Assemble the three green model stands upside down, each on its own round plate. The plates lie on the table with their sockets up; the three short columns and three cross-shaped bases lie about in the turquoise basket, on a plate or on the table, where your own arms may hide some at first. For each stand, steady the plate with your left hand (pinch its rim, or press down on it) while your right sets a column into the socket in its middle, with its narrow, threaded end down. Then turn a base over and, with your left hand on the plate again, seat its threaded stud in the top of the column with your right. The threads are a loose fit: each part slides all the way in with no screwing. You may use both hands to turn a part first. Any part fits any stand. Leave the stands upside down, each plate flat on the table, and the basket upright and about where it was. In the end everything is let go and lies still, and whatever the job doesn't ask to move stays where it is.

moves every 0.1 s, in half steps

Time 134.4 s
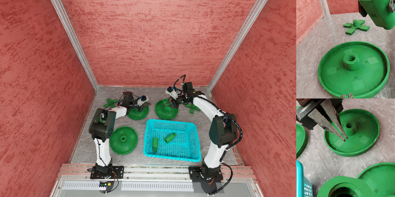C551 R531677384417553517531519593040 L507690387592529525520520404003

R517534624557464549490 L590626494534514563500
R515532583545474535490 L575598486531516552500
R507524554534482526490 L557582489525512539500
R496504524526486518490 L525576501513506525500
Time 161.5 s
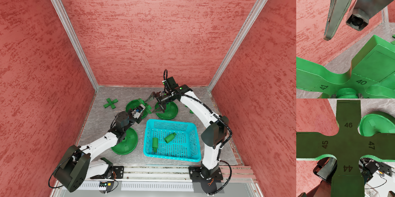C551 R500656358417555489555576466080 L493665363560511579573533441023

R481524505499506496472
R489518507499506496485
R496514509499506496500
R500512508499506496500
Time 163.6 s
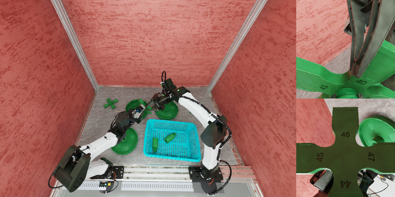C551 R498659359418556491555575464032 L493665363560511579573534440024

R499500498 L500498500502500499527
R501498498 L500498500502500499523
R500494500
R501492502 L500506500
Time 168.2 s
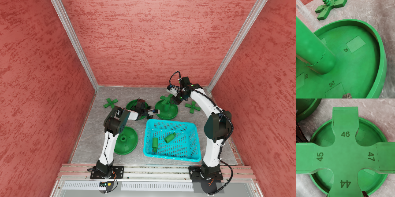C551 R545682391462588530564502577032 L522713382591538518500544410001

R501506498 L496522486491502505500
R499504498 L497522488491500505500
L497522488491500505500
L495522491491500505500
L497522490491500505500
L497520490491500505500
R505506496 L495520491491500505500
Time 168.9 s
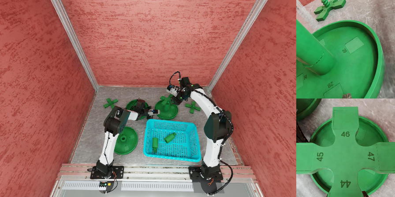C551 R546683390462588529564502577032 L523713382591538518499544410001

R512510491 L496520493493500504500
R510508491 L496520493493500504500
R507502496500500500490 L496520493493500504500
R504504501 L496520493491500505500
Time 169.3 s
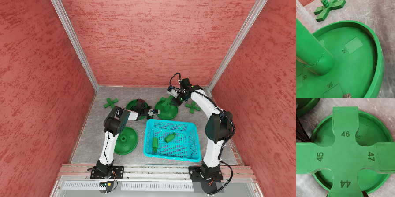C551 R546684388462588528564503577032 L523713382591537517499544410001

R506510498 L496520493491500505500
R507516496496500499490 L496520493493498504500
R507520496 L496520495493498504500
R507524496 L496520495493498504500
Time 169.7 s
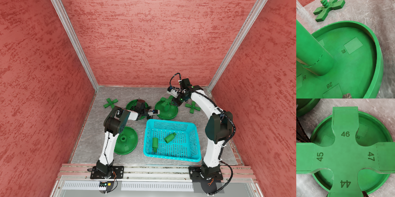C551 R546684389462588529564502577032 L523713381591537517499543410001

R507530496 L496520495493498506500
R507532494494502500490 L496520495493498506500
R504536493492502500490 L496520495493498504500
R504538493492502500490 L496520495493498504500
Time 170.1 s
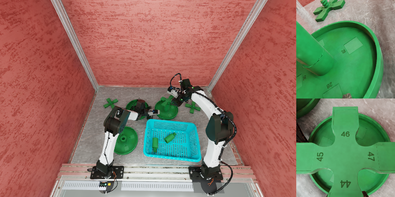C551 R546684389461587531564501577032 L523713381591537517499543410001

R501538496492502502490 L496518495493498504500
R499538498492500502490 L496520495493498506500
R500538500494500502490 L496520495493498506500
R500536500494500502490 L496520495493498504500
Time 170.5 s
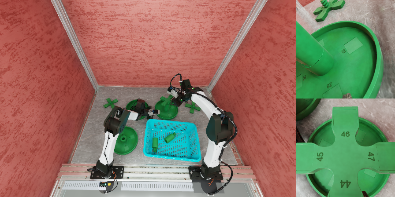C551 R546685390460585533563500577032 L523713381591537517499543410001

R501540498498502507490 L496520495493498504500
R505540496503502512490 L496518495493498504500
R505534496511502516490 L496520495493498506500
R507532494511500518490 L496520495493498506500
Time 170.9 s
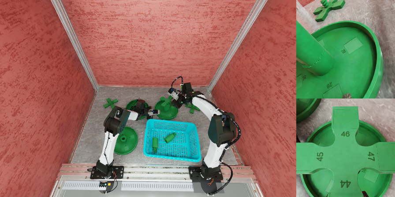C551 R546688390456582537563499577032 L523713381591537517499543410001

R505534496512500520490 L496520495493498506500
R505534496512500522490 L496520495493498504500
R505534496510502520490 L496520495493498504500
R503530497510502520490 L496520495493498506500
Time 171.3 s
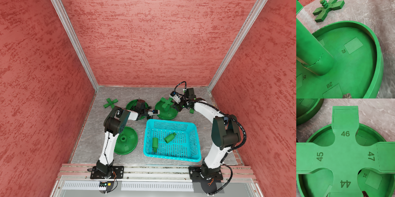C551 R547693389448573545563498578032 L523713381591537516499543410001

R500522500507502517490 L495518497493498506500
R500518500506502513490 L495518497493498506500
R500516500500500508490 L495520497493498506500
R502514499 L495518497493498506500
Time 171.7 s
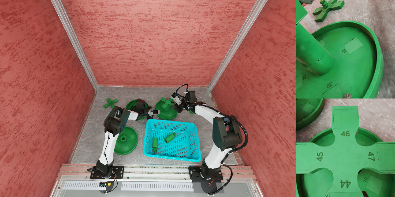C551 R547694389444568548563497577032 L523713381591537516498543410001

R502512499 L495518497493498506500
R502512499 L495518497493498506500
R502512499 L495518497493496506500
R502512499 L495520497493496506500
R500512500 L495520497493496506500
R500512500 L495518497493498506500
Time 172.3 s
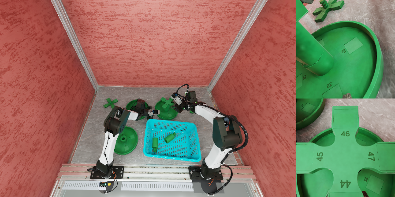C551 R547694389443567548563498578032 L523713381591537516498543410001

R500512500 L495518497493498506500
R500512500 L495518497493498506500
R500510500 L495518497493496504500
R500510500 L495520497493496504500
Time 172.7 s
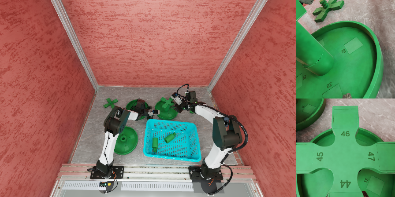C551 R547694389442567547563499578032 L523713381591537516498543410001

R499510498 L495518497493498506500
R499510498 L495518497493498506500
R501510498 L495520497493498506500
R501510498 L495520497493496504500
R501508498 L495520497493496504500
R501510498 L495518497493496506500
R503508497 L495518497493498506500
R503508497 L495518497493498506500
R503508497 L495518497493498506500
R503508497 L495518497493496504500
R503508497 L495518497493496504500
R503508497498502499529 L495518497493496506500
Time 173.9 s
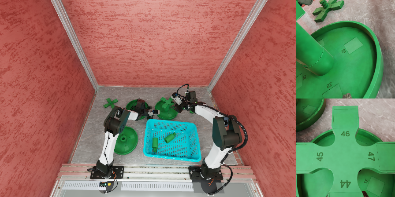C551 R547694389442566548563499578033 L523713381591537516498543410001

R501508498498502499529 L495518497493498506500
R501506498498502499526 L495520497493498506500
R497482505 L495518497493496506500
R493460512512498505500 L495518497493496504500
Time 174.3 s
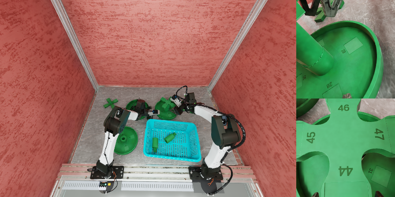C551 R549701387446572544565503576060 L523713381591537516498543410001

R493460512514498505500 L495518497493496504500
R492454510514496505500 L499500504502498499500
R492450508514494505500 L501480512511500495500
R498442501510494506500 L499468513512500492500
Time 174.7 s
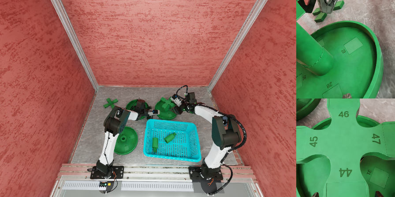C551 R549699387445571545565502576060 L523713381591537516498543410001

R502440493505494505500 L497458513514500492500
R511432472502490499500 L494440514512500492500
R521428457498486494500 L490420515510498491500
R522420438503468481500 L478404525505492488500
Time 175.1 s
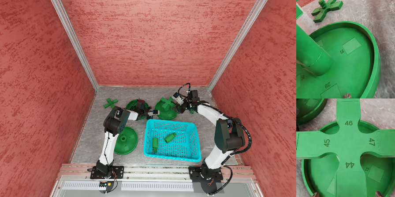C551 R551690385445571544562499578060 L522713380591538515498541409001

R516418423509450466500 L470386533500486485500
R505438405509438458516 L442354560494472477500
R499460392504432453516 L421320582492462469500
R491486378496430447509 L395290593490448465500
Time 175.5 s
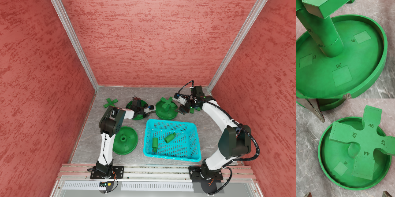C551 R552679376447576538543486589075 L515710383590540520509528404001

R479496371493428444500 L380276593492440465500
R477500363491428444500 L372278556493430475500
R483498362491428444500 L370286525491420484500
R492496365493430444500 L377302467493418491500
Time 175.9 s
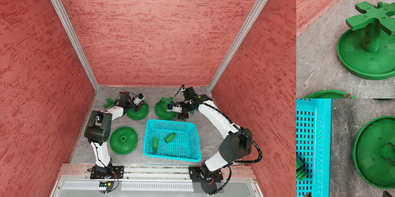C551 R545678356460590516500482598075 L492687390580540546546509412001

R498496370492432442500 L384312432496418495500
R500500378492434442500 L380330411498418492500
R500502388492436442500 L371342409499416490500
R494506402494442448500 L377350414506422486500
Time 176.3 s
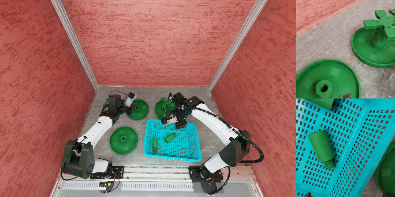C551 R539678339480598505462487592075 L477669372559546567574502433001

R489512416495448452500 L386354417514430482500
R492514440494462462500 L411370439522446482500
R497516459494472471500 L433384460527462484500
R508512477494486479500 L459406486528476488500
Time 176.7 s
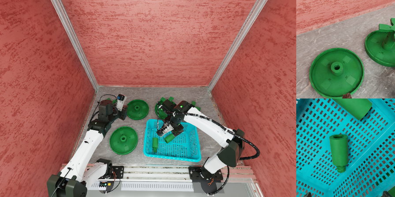C551 R535679330494600503443494582075 L466659361544546578588498452001

R513506486494492485500 L473418501526484491500
R514504490495494489500 L483418507529488492500
R512504491495494491500 L486412508533490491500
R510504491493494491500 L488408509535492492500
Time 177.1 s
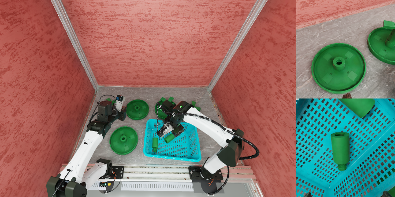C551 R536679330496600503442495582075 L464660360541548578589496455001

R509504489493496491500 L488408509535492492500
R508504492494496493500 L490410509535494492500
R506504492496498495500 L493422512531496493500
R503500495 L498440515524498496500
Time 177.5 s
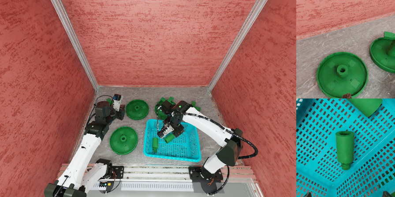C551 R537680329499600501441499581075 L463653360540540583590498457001

L502458514516500498500
L503470510512500499500
L502482506508500498500
L501496504
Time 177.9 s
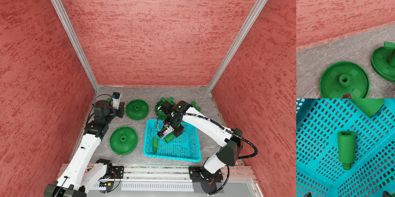C551 R537680328499600500441499581075 L463648361540533585591500458001

hold
L502506499
L502506499
L502508499
L502506499
L501506498
L499506498
L499506498
L499504498
L501506498
L501504498
L499504498
R491508511503500503500 L499506498
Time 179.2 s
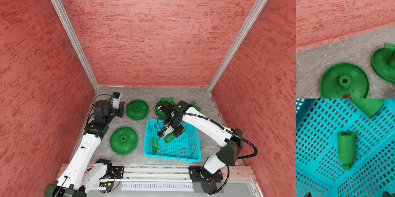C551 R537680328499600500441499581075 L463648362540533586591500458001

R482516519508500506500 L499504498
R474558526511500509500 L501504498
R471598529511500511500
R487638512505500505500
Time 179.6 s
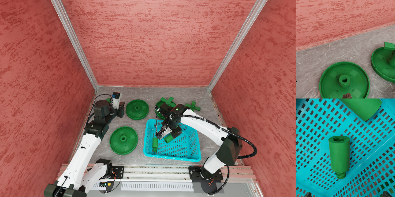C551 R535690330498600502441497580075 L463649362540534585591500458001

R495648504503500503500
R496632501503500503500
R497610503503500503500
R491576507504500505500
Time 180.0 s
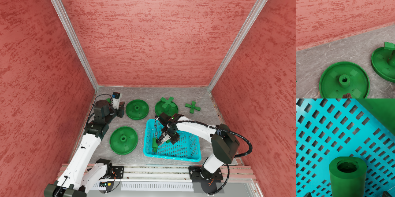C551 R537710328500600500440500580075 L463649362540534585591500458001

R493558506503500503500
R497542503
R505536496
R507524494
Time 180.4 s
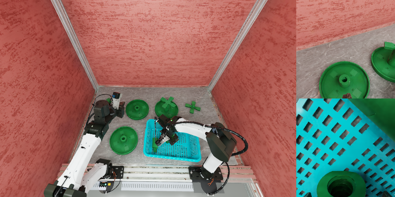C551 R536715329499600501440498580075 L463649362540534585591500458001

R507516494
R505510495
R507510494
R508510492
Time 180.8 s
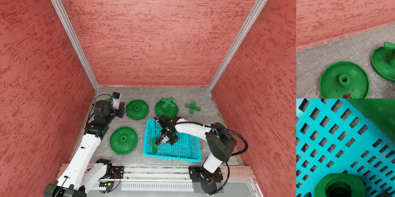C551 R536716329498600502440497580075 L463649361540534585591500458001

R508510492
R508508492
R505504495
hold
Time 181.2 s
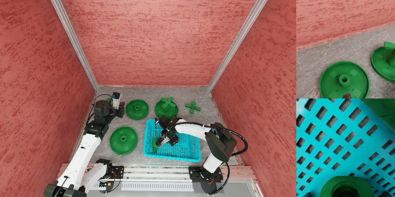C551 R537717328499600501440499580075 L463649361540534585591500458001

hold
hold
hold
R500498500499502498460
R500498500499502498460
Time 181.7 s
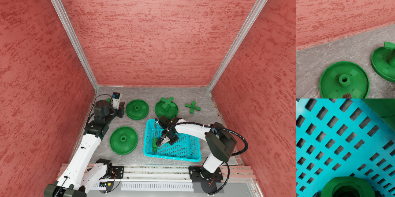C551 R537717328499600501440499580059 L463649361540534585591500458001

R500498500499500498460
R501498502500500500461
R501498502500500500461
R501498502500500500461
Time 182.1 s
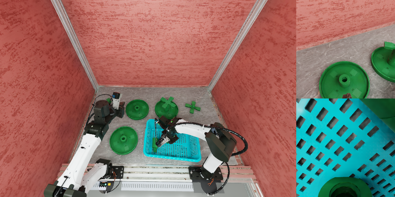C551 R537717328499600501441499580040 L463649361540534585591500458001

R504494499498500499490 L503508495497506505500
R507490494497500497490 L505518488492512508500
R510472491495500495490 L500540471483526515500
R512454491494500493490 L494558456474536520500
